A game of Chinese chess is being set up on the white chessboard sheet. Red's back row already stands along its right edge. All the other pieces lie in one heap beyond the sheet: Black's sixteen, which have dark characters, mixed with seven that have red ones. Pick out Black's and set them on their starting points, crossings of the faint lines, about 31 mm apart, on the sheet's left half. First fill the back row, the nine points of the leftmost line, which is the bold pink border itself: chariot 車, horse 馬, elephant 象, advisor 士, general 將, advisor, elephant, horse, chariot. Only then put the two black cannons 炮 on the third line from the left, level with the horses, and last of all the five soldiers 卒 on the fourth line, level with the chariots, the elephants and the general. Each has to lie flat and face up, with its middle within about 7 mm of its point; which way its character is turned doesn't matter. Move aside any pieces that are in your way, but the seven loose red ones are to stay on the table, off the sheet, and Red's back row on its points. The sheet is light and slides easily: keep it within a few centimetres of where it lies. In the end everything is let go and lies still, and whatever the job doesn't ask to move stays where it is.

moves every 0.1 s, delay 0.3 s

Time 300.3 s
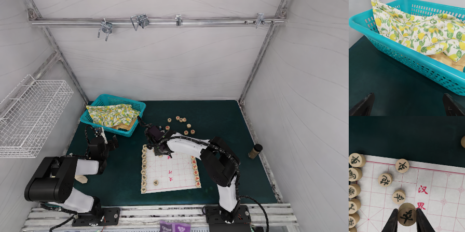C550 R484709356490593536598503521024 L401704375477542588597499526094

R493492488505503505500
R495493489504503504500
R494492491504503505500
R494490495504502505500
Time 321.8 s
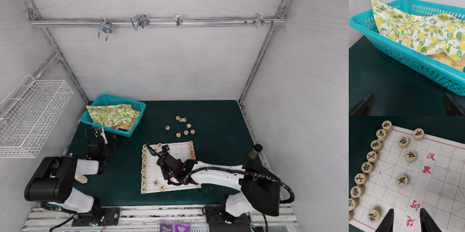C550 R492704335467580549589509545035 L401704375477542588597499526094

R498486537507481509500
R495488528507484508500
R493489528507482508500
R492485533508481509500
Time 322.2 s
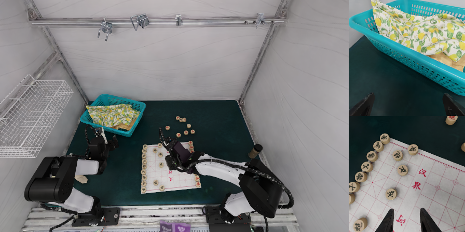C550 R495702346459578548584511554035 L401704375477542588597499526094

R495483542509481510500
R492482534509484510500
R491482532510482510500
R492482534510481510500
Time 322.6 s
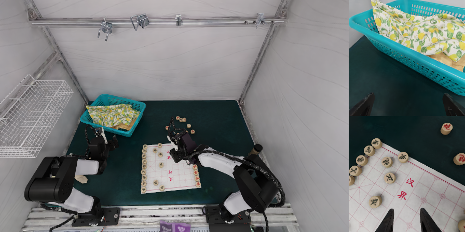C550 R499704354455577545579511560035 L401704375477542588597499526094

R496483543510481510500
R495483535510484509500
R494483532510483509500
R496484532510482509500
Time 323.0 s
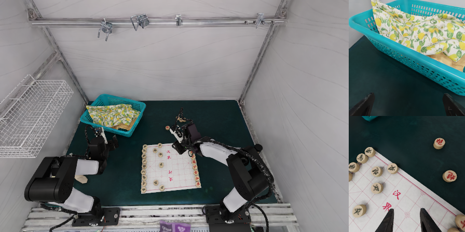C550 R501704365448574542572512568035 L401704375477542588597499526094

R499486539510481510500
R500488530508484508500
R499490526507483508500
R499491526507482508500
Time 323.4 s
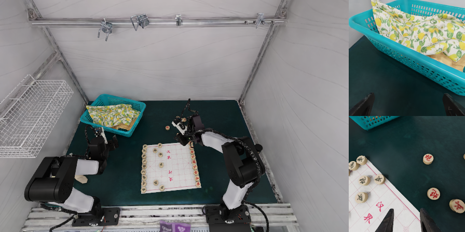C550 R504703377441570540565511575035 L401704375477542588597499526094

R502492533507481508500
R503493525506485507500
R503493522505484507500
R501494522505483508500
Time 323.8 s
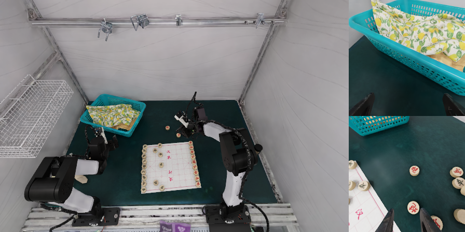C550 R508703392434565537555509583035 L401704375477542588597499526094

R503495531505482508500
R504497522504485508500
R505498519503485508500
R504499517503484508500
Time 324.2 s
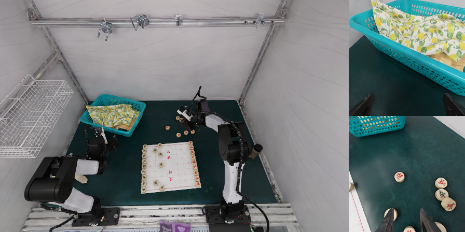C550 R510703401429562534548506588035 L401704375477542588597499526094

R504499523504484508500
R504500515503486508500
R503501507501488508500
R500501503500489508500
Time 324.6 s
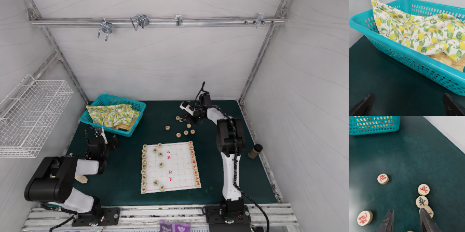C550 R514704413425559530539503592035 L401704375477542588597499526094

R499500504500490507500
R500499504500491507500
R499498500499493507500
R498500495498494507500
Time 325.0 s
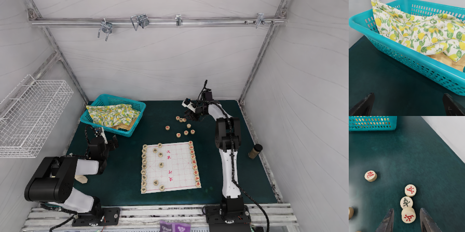C550 R516706420422558526532501595035 L401704375477542588597499526094

R497502493497495507500
R497503494497496507500
R497503495498496507500
R498503496498496507500
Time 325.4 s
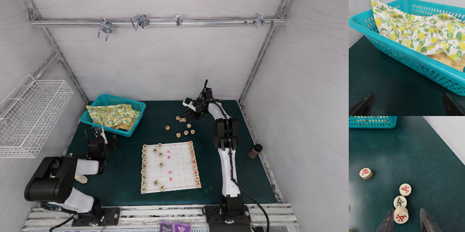C550 R517708422422558523528501596035 L401704375477542588597499526094

R497499497499496507500
R497496497500497507500
R497494495500497507500
R497493495500497507500
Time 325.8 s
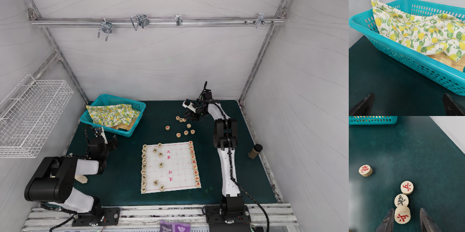C550 R517711422421558521528503596035 L401704375477542588597499526094

R497493496500497507500
R497492496500497507500
R497493496500497507500
R497494497500497505500
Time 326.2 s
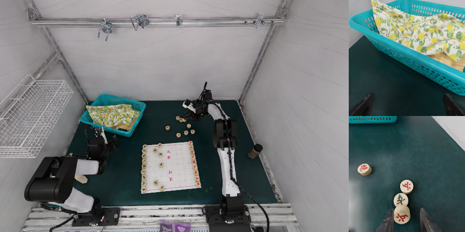C550 R517712422421558520528504596035 L401704375477542588597499526094

R497497497500498504500
R498499498
hold
hold
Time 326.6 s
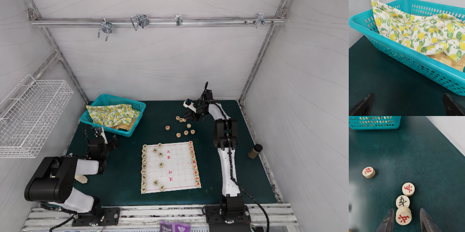C550 R517710421418554519525504597035 L401704375477542588597499526094

R500502500
R501502500
R501502500
R500502500
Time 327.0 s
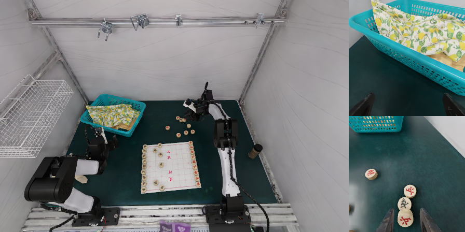C550 R517709421417552518524505597035 L401704375477542588597499526094

R500502500
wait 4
R501507501499500499500
R501512500498500499500
R501516499497500499500
R501514500497500499500
R501510500
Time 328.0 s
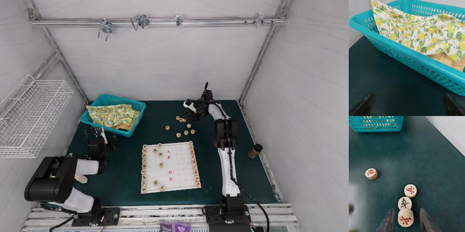C550 R517710420417553518524506597035 L401704375477542588597499526094

R501507501498500499500
R501506500
R501505500
R501506499
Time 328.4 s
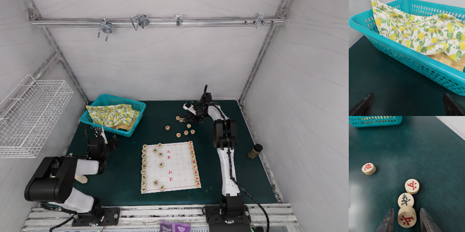C550 R517715420417553516524509597035 L401704375477542588597499526094

R501506499498500499500
R501506499
R501506499
R501502499
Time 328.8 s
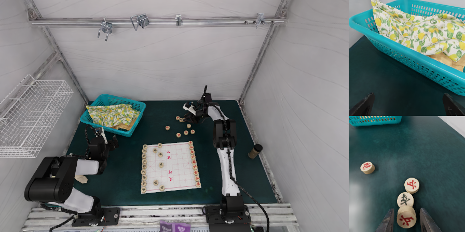C550 R517716420417553516524509597035 L401704375477542588597499526094

hold
hold
hold
R501499500500500499485
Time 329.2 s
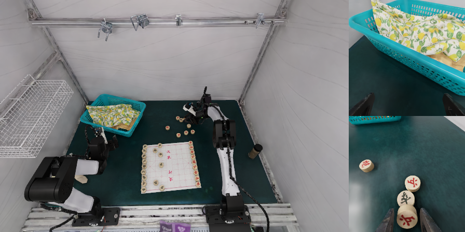C550 R517718420417554515524511596035 L401704375477542588597499526094

R501499501500500499485
R501499501500501499492
R501500501500501499495
R501502500500501499495
R501501500500500500495
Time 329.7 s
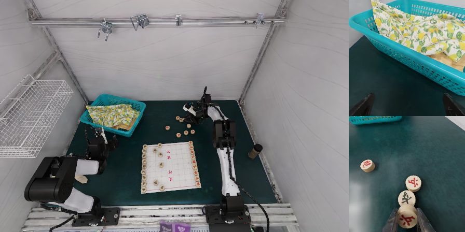C550 R517718419417554515524511596025 L401704375477542588597499526094

R500492502502500500505
R500481504504500500500
R500470505506500501500
R499459507509500501500
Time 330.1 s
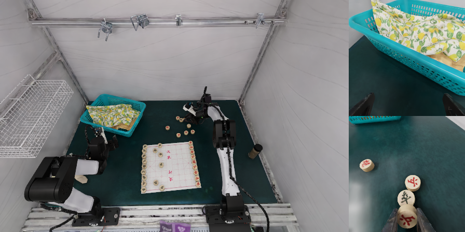C550 R517718419417555515525511596025 L401704375477542588597499526094

R497456504508502499500
R495454501507503496500
R492461497504506491500
R491471496501510486500
R488480494498512482500
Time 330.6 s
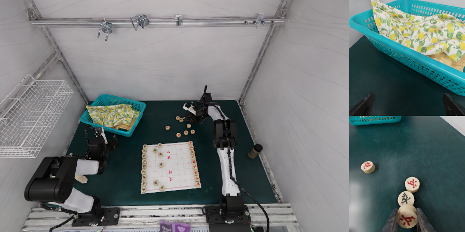C550 R517715419418555516525509596025 L401704375477542588597499526094

R488484495497513480500
R492485497497514479500
R497487496496516479500
R500488494495516479500
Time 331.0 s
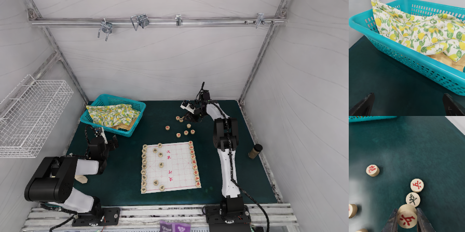C550 R515711416428566520533508594025 L401704375477542588597499526094

R500488492495517479500
R499488492495517479500
R498484494496516479500
R498482495498515481500
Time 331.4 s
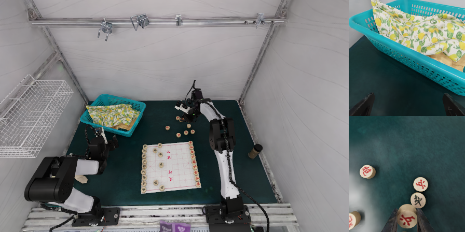C550 R512713414446581523546505589025 L401704375477542588597499526094

R499488494498513484500
R502500490496512486500
R503500493498509490500
R503501498499506494500
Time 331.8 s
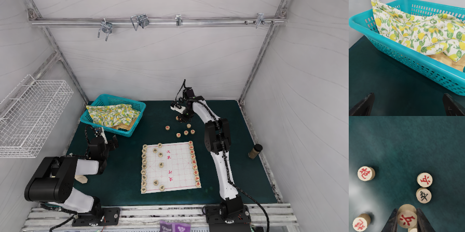C550 R510711412466591524557500582025 L401704375477542588597499526094

R502502500500504496500
R501504500499502498500
R499507500
R498508500
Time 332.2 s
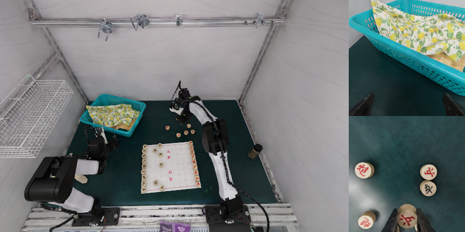C550 R511712410476594523562497578025 L401704375477542588597499526094

R498507500
R498505500
R498505500
R498504501
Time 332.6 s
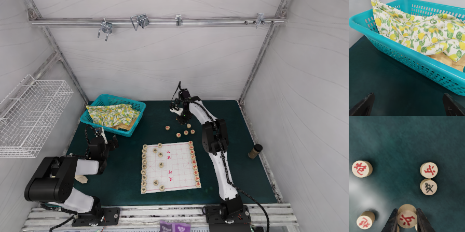C550 R511713409477595522563497578025 L401704375477542588597499526094

R498503502
R498503502
R498503501
R498503500
